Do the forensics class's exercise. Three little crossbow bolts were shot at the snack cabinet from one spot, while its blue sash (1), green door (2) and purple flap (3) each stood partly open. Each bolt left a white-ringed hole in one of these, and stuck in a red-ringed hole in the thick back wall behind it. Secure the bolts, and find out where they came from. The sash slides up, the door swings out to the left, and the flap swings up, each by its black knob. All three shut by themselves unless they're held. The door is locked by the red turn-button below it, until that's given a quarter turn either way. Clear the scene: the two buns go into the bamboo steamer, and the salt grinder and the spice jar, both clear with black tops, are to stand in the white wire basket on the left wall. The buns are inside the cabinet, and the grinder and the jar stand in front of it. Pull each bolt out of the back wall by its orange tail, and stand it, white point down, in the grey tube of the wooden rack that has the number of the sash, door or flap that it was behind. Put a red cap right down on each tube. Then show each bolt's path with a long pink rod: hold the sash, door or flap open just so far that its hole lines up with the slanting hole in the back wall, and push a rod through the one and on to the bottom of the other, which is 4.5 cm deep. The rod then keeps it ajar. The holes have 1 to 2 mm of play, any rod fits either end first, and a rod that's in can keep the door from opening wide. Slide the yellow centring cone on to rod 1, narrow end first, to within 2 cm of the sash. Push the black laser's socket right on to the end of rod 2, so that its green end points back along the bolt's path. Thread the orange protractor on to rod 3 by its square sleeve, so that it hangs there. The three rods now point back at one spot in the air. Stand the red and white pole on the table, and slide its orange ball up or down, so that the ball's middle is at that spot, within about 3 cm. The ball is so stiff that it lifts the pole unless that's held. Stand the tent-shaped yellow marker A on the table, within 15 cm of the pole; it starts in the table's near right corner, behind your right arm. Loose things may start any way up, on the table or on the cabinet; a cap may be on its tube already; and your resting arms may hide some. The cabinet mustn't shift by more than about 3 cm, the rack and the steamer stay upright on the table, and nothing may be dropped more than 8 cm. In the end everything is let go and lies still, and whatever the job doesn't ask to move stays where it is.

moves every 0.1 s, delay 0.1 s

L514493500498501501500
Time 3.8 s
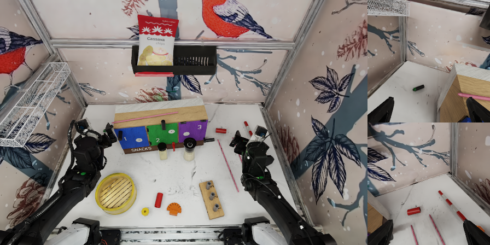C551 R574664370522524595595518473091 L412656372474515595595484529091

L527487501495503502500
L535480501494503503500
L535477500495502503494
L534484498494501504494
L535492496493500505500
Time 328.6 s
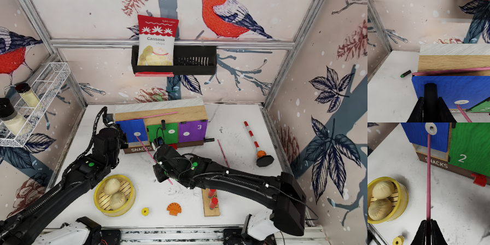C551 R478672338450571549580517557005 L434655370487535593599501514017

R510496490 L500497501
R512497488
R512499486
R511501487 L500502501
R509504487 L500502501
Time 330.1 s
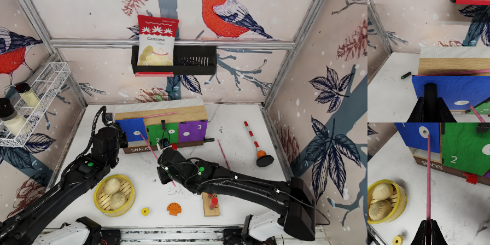C551 R482669336451568554583517554005 L434654370487534593599500514017

R497502497498498500496 L500502501
R496501497 L500502501
R496500498 L500502501
R497500499 L500502501
R498499500 L500502501
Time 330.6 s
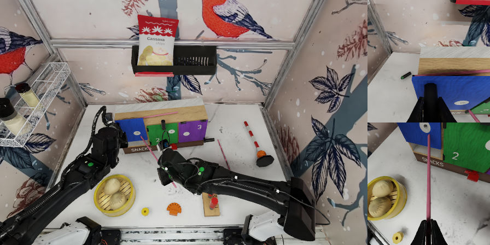C551 R482670335451570552582517555005 L434654370487534593599500514017

R498499501 L500502501
L500502501
R499499501 L500502501
R499499501 L500502501
R499498501 L500502501
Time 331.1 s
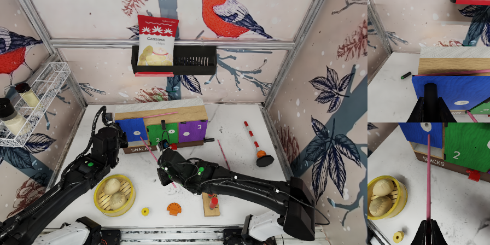C551 R482670335450570551582517555005 L434654370487534593599500514017

R499498501 L500502501
R499498501 L500503501
R499498501 L500502501
R499498501 L500502501
R499498501 L500502501
R499498501 L500502501
R499498501 L500502501
R499498501 L500503501
L500502501
L500502501
L500502501
R500498501 L500502501
R499496501 L500503501
R499494500 L500502501
R499494500 L500502501
R499498501 L500503501
R499502503 L500502501
R501505502499499497496 L500502501
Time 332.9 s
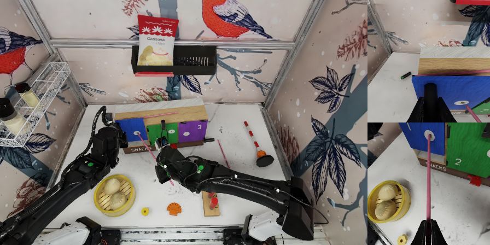C551 R480666336448568552581519555005 L434654370487534593599500514017

R503506501499499497496 L500502501
R504505500 L500502501
R504504499 L500502501
R504504499 L500503501
R504504499 L500503501
R504504499 L500502501
R503504499 L500502501
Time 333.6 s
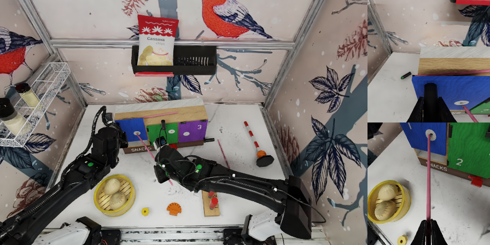C551 R479667336449568552581518556005 L434654370487534593599500514017

R503503500 L500502501
R503502500 L500502501
R502502501 L500502501
L500502501
L500502501
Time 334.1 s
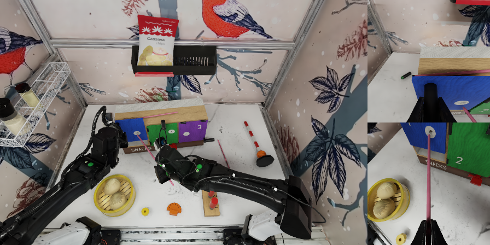C551 R480668336449569551581517556005 L434654370487534593599500514017

L500503501
L500502501
R501501501 L500503501
R501500502 L500502501
R501500502 L500503501
R501500502 L500503501
R499501503 L500502501
R498501504 L500503501
R496501505 L500503501
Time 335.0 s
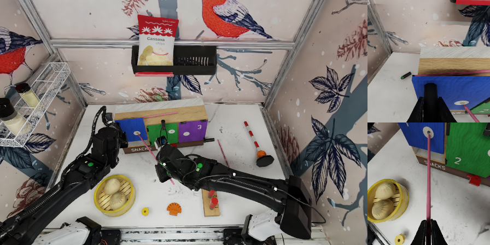C551 R481668337450570551581517556005 L434654370487534593599500514017

R494500506 L500503501
R492501507 L500503501
R490500508 L500503501
R490496507 L500502501
R491493507502501503496 L500503501
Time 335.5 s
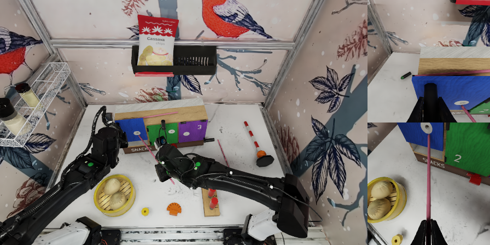C551 R480671338451572550581516556005 L434654370487534593599500514017

R493491506502501503496 L500503501
R493490506502501503496 L500503501
R493491506502501503496 L500503501
R493491506502501503496 L500503501
R494491506502501503496 L500503501
R495492506503501503496 L500503501
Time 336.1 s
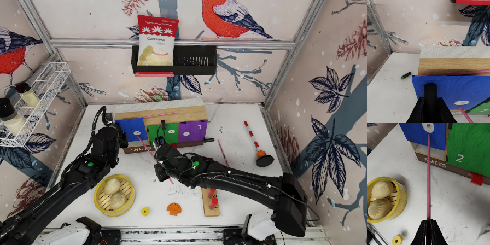C551 R479671338451572549581516557005 L434654370487534593599500514017

R496492506503502503496 L500503501
R497492506503502503496 L500503501
R497493505503502503496 L500503501
R497493505503502503496 L500503501
R497493505503502503496 L500503501
R497493505503502503496 L500503501
R497493505502501503496 L500503501
R497493505502501503496 L500503501
R497493505503501502496 L500503501
R498494505502501502496 L500503501
R497494505502501502496 L500503501
R498494505502501502496 L500503501
R498494505502501502496 L500503501
R498494505502502502496 L500503501
R498494505502501502496 L500503501
R498494504502501502496 L500503501
R498494504502501502496 L500503501
R500494501502502502496 L500503501
R503493498502502502496 L500503501
R503493498503502502496 L500503501
R506494496502502502496 L500503501
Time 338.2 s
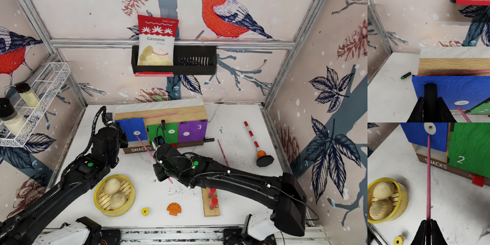C551 R478670338450571549580517557005 L434654370487534593599500514017

R508495494 L500503501
R511496492 L500503501
R513497490 L500503501
R515500488 L500503501
R517504487 L500503501
